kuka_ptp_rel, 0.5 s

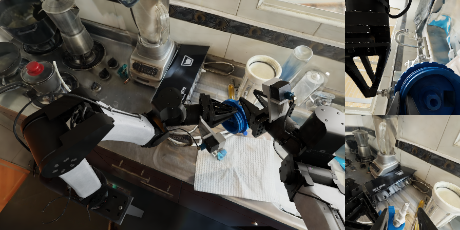R joints 7 72 42 15 -40 -16, 362 -86 260, 65 73 -20, 76 -65 10, 42. L joints -29 98 36 63 34 80, 336 -57 210, 45 -89 2, -14 -9 -99, 10. Camera 14 -14 706, 44 19 -88, 38 -92 0

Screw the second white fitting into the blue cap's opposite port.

R: PTP_REL {A1 8.36, A2 14.69, A3 35.48, A4 -51.23, A5 21.53, A6 -52.45}
L: PTP_REL {A1 -0.16, A2 5.17, A3 -0.16, A4 5.14, A5 -0.07, A6 17.44}
L: GRIP(0.0)
